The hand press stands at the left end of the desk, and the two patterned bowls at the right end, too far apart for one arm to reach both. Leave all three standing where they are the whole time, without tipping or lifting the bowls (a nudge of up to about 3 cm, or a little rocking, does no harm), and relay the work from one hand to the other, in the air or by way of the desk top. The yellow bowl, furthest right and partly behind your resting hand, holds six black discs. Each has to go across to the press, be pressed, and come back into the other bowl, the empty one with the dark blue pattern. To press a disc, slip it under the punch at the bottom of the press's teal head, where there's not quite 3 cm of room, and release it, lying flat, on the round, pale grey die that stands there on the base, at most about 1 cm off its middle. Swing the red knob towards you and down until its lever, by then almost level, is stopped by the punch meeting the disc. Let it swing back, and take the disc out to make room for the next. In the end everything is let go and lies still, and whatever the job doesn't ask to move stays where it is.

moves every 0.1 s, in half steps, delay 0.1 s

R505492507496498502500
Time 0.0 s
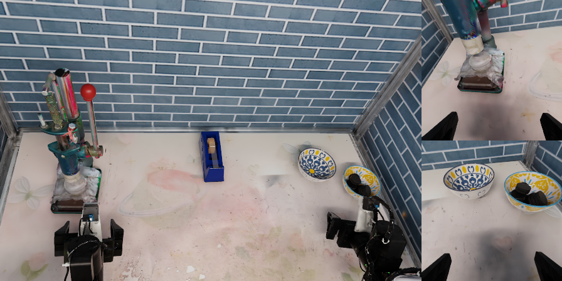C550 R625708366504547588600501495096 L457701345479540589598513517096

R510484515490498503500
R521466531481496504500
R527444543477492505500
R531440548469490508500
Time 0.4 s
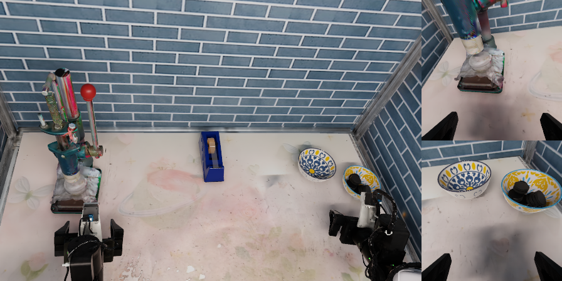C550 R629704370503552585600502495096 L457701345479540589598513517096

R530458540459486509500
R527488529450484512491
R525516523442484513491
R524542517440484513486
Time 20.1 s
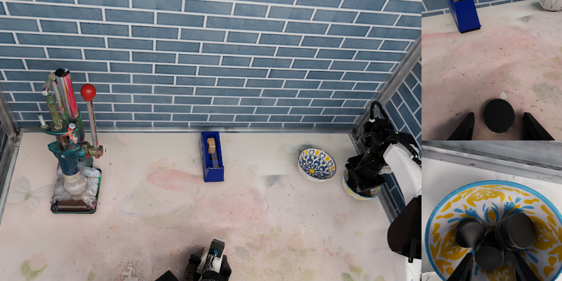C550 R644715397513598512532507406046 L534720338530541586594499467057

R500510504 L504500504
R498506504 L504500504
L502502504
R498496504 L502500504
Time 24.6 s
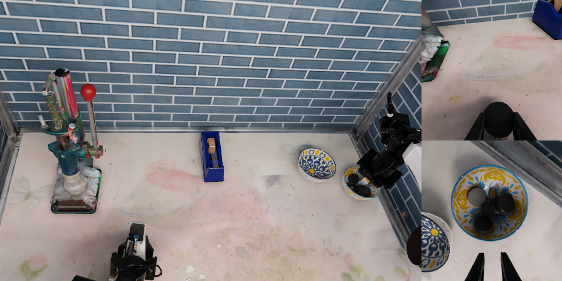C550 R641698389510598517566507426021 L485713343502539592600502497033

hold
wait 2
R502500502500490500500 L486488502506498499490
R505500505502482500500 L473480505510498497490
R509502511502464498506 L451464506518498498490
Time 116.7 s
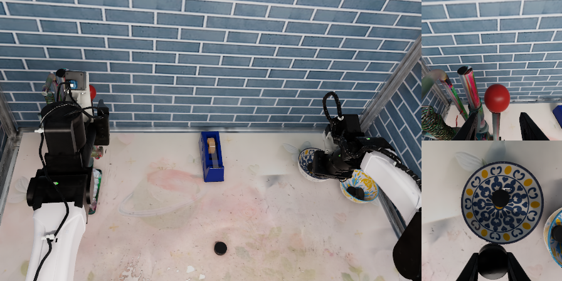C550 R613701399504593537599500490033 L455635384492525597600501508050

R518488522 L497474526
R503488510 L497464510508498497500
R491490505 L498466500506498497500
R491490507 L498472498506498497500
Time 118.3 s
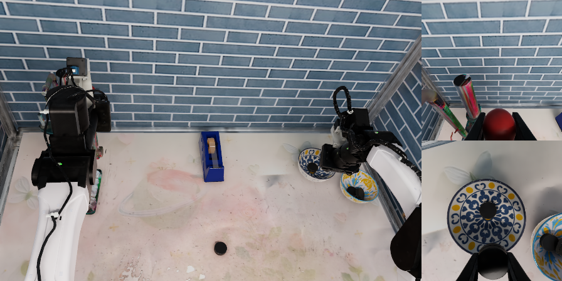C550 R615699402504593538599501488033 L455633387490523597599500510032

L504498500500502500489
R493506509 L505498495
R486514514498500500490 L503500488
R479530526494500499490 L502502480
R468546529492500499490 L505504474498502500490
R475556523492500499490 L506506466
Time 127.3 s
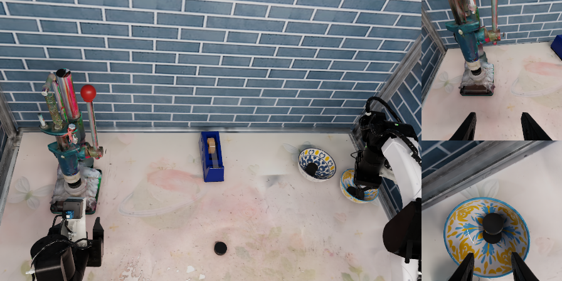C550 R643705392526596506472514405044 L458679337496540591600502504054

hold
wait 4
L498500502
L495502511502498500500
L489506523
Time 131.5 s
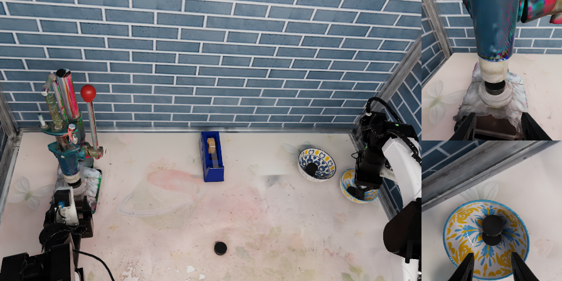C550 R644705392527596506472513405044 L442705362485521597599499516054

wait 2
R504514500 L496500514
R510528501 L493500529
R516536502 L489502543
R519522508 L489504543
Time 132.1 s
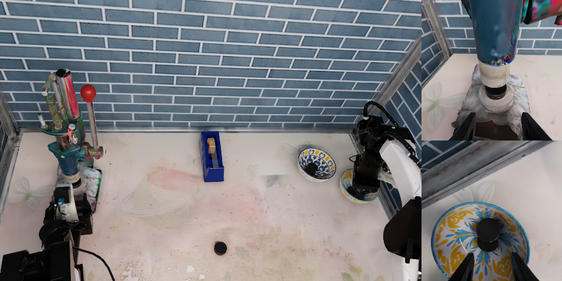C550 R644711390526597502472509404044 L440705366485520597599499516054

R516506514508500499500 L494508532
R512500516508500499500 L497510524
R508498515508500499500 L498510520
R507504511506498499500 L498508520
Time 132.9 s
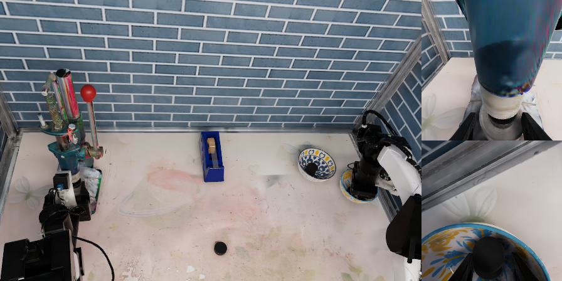C550 R647718391526596503472511405044 L438706374484521596599499516054

R507500505 L500506514
R506496503 L503504508
R502494500 L504502504
R502492498 L506502501
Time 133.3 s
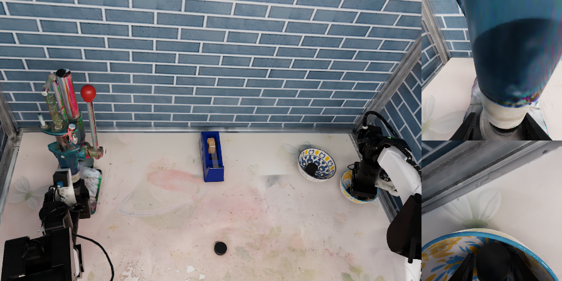C550 R648719392526596505472513405044 L437707375484522596599499517054

R500490498 L506500501
R500490496 L506500501
R502490496 L506500503
R500490496 L506500501
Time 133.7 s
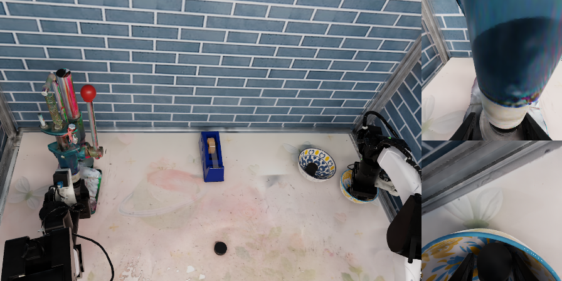C550 R648719393526596505472513405044 L437707375484522596599499516054

R500490496
R500490496
R500490496
R500490496
R500490498
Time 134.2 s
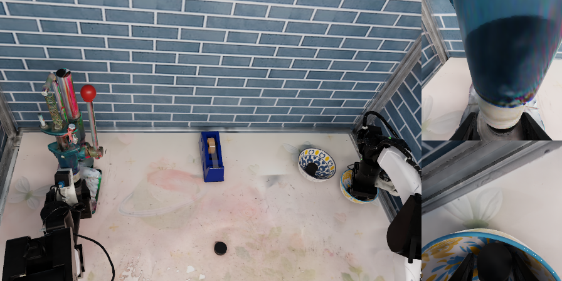C550 R648719392526596505472513405044 L438707375484522596599499516054

R500490498
R502490498
R502492500
R502492500
R502494502
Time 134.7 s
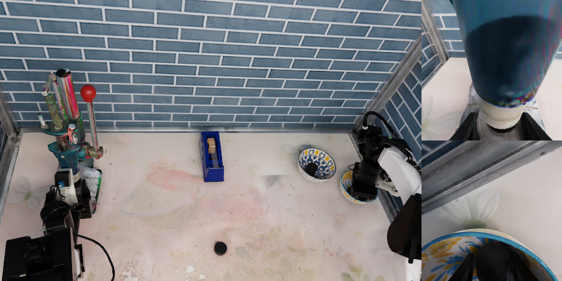C550 R648719392526596504472512405044 L438707375484522596599499516054

R502494504
R499496506
R499498506
R499498506
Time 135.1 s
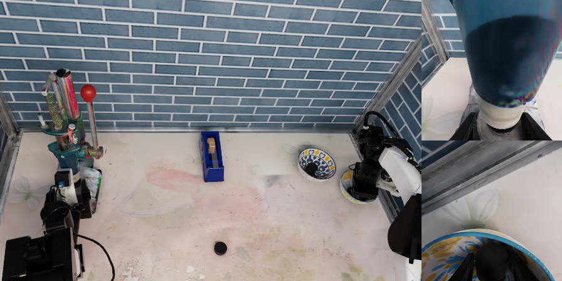C550 R648718391526596504472512405044 L438707375484522596599499516054

R499498506502500500477 L500500500500500500467
R499498506502500500477 L500500500500500500467
R499498506502500500488 L498502500500500500482
R499498506502500500488 L498504500500500500488
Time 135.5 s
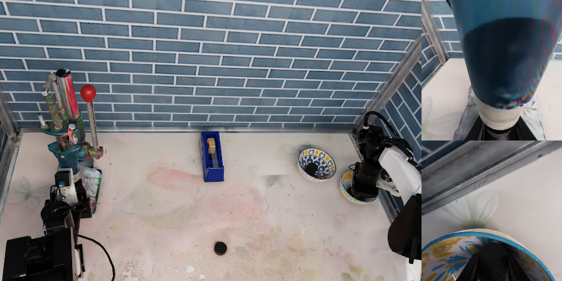C550 R648718391526596504472512405033 L438706376485521597599499516033

R499498506502500500488 L498504500500500500488
R499498506 L500504500500500500488
R496484502 L504504484
R490472499 L505502470
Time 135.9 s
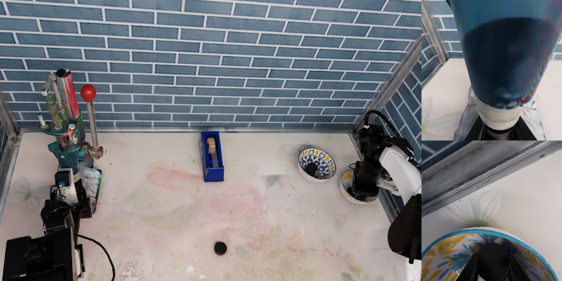C550 R648717392527596506472513405033 L438706375485521597599499516033

R488450497502500500490 L508502453
R489434493504502500490 L511502445
R487422488506494497490 L513496425
R480410486509486493490 L513492411
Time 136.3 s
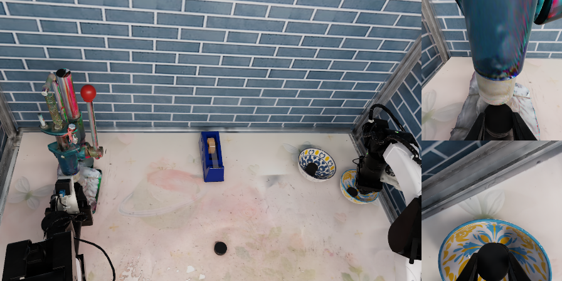C550 R648709393527596508472515405033 L440706368484520597599499516033

R468428484509474491490 L540490396494504499490
R462458481508462487490 L569486395494510501490
R459490485506454483490 L610472434500520504490
R462502498509450479490 L638462478505526507490
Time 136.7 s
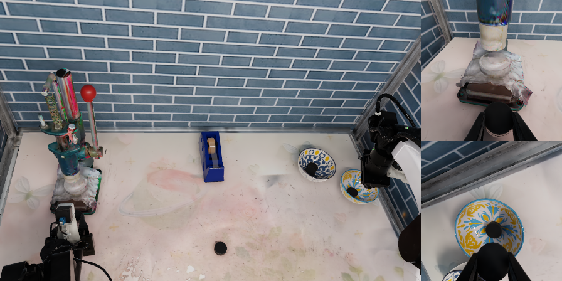C550 R642698388527595516488520403033 L449710350488530595599497514033

R467498510513452479490 L653470504505528507490
R472490517516454480490 L649484501500524504490
R480486518516462482490 L639490496496520504490
R486486516514470484490 L637492496494518501490
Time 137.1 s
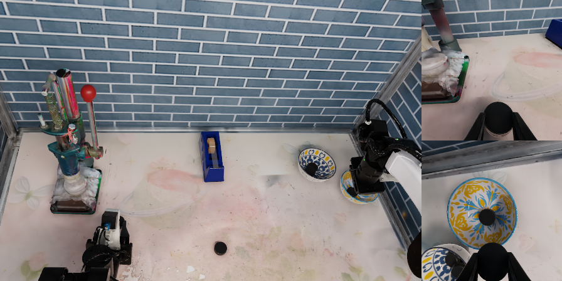C550 R636699386528593525512522403033 L478709350507531595600500493033

R494492517512482487490 L635496498494516501490
R500498514507490489490 L636496504494516499490
R503502510505494493490 L626492509494514499490
R503502506503498492490 L616496508494512499490
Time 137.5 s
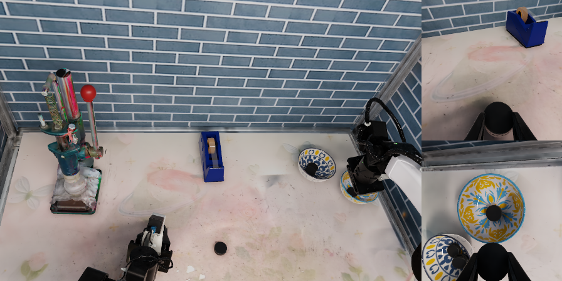C550 R635697387529591530520525405033 L503710349521535591597501478033

R504504504503498494490 L582518506492506499490
R504504504503500494490 L554540504492504501490
R502504502 L520552502494498501490
L502546504
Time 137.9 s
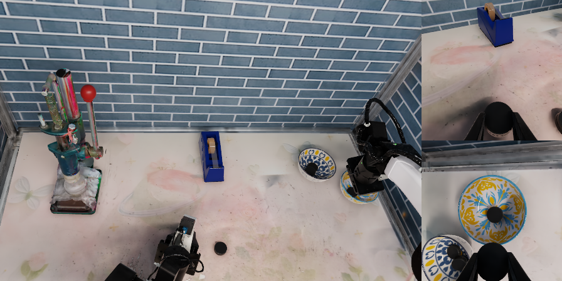C550 R635698388530590531521525405033 L516717348526542587596501471033

L501512510506496497490
L499500508506498497490
L500500504502498498520
L500500502500498500520
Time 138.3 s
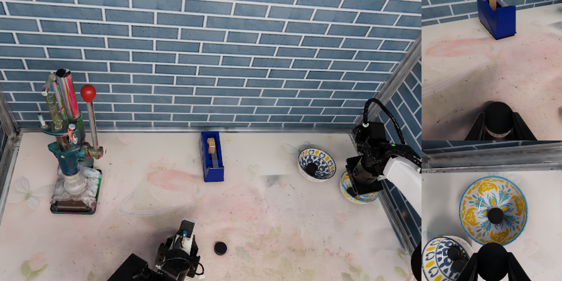C550 R635698388531590532521526406033 L516718349525539589596500473037

L500500502500498500515
L498498504
L498498504
L500496504
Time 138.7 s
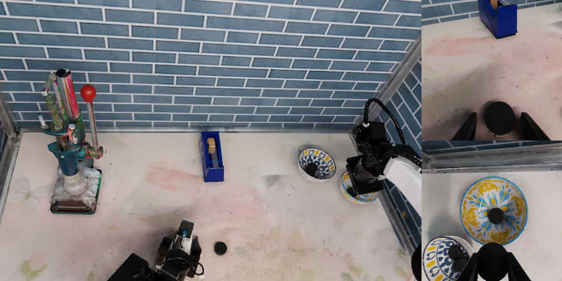C550 R635698388531590532521526406033 L515718349524539589596500474052

L502496502
hold
L496490485
L492482469
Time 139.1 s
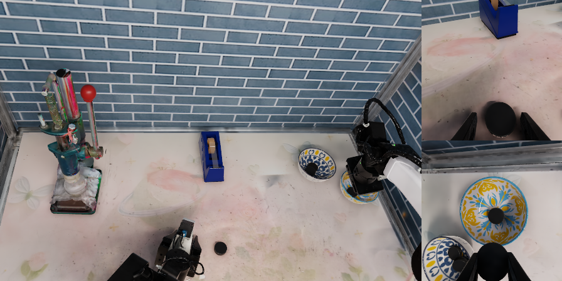C550 R635698388531590532521526406033 L515718349524539589597500474052

L492468435
L494450411502502498500
L543456408502508496500
L584474419502512498500
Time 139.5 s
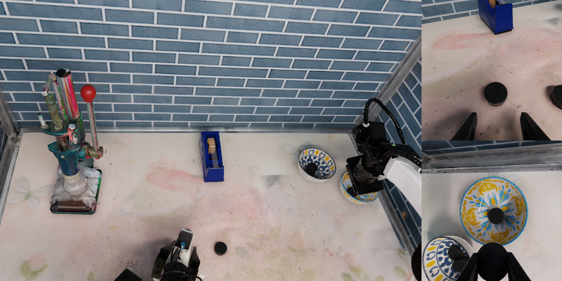C550 R635698388531590532521526406033 L516713337526539588596500472052

L600502435498512500500
L587512448496508504500
L550514490498498502505
L520518518498494502505
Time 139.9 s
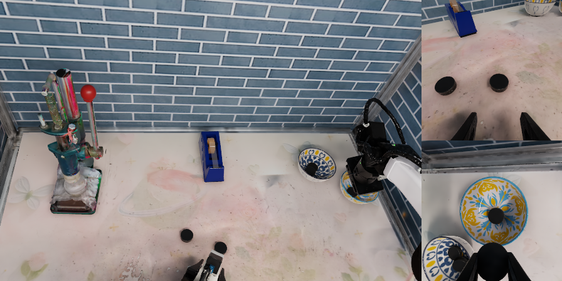C550 R635698388531590532521526406033 L535713327536539585592500461054

L499518522498492502500
L492512513
L493504505
L494502503
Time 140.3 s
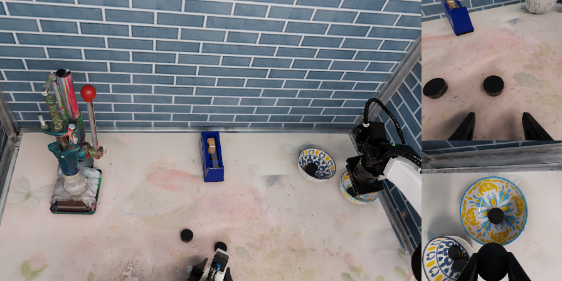C550 R635698388531590532521526406033 L535715329534540585593500463056

L494502503
L494500503
L496500504
L496500504
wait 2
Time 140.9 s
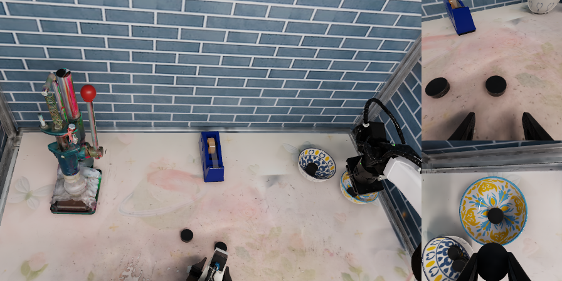C550 R635698388531590531521526406033 L535715330533540586593500464056

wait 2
L506506517
L512510534
L513508530
L517506528
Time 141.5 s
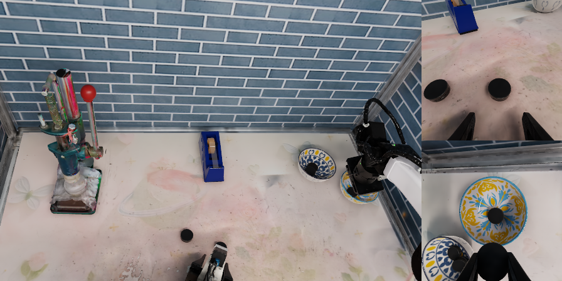C550 R635698388531590531521526406033 L535717334530540586594500467056

L518506522
L519508526
L518506522
L517502512500506502500
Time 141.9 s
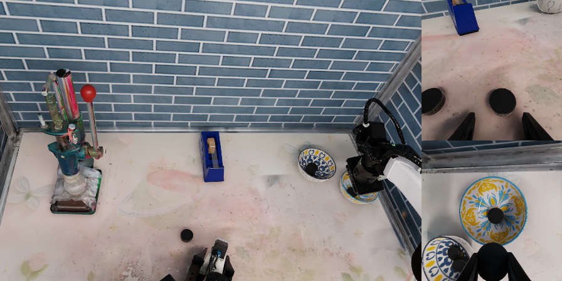C550 R635698388531590531521526406033 L536718339530540587595499468056

L515504508500506502500
L513506508500506502500
L513512510500506504500
L513512512500506504500
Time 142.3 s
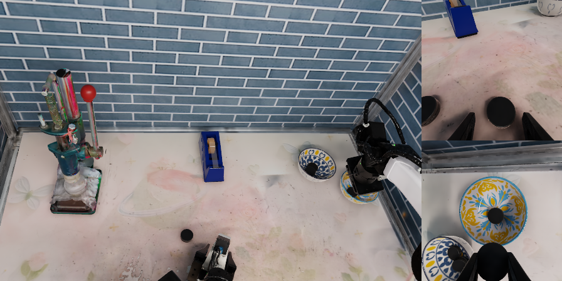C550 R635698388531590531521526406033 L537719341530540587595499468056

L513508512500506502500
L511504505500508502500
L508504501500508502500
L508502497500508502500
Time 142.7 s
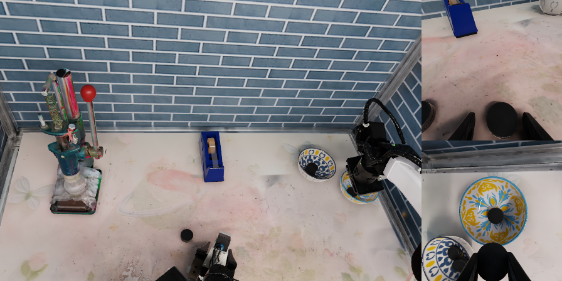C550 R635698388531590531521526406033 L538719342530540587595499468056

L508502497500506502500
L508502497500506502500
L508502497500506502500
L508502497500506502500
L506500497
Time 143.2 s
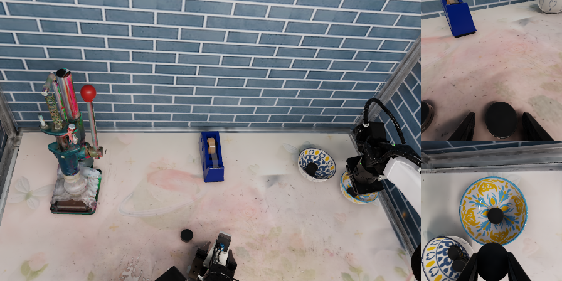C550 R635698388531590531521526406033 L538720342531540586594500466056

L504500498
hold
hold
hold
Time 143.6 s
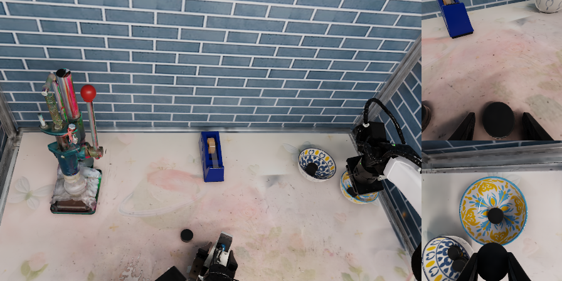C550 R635698388531590531521526406033 L539720342532540586594500465056

hold
L500500500500500500464
L500500500500500500464
L500500500500500500481
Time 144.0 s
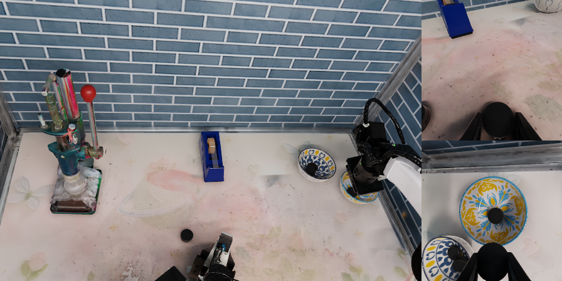C550 R635698388531590531521526406033 L539720342532540586594500465033

L498500500500500500488
L498500500500500500488
L498500500500498500488
R486498496502492498490 L498480500
R475498491504486496490 L498460500
R446492482509472491490 L466444502502494500490
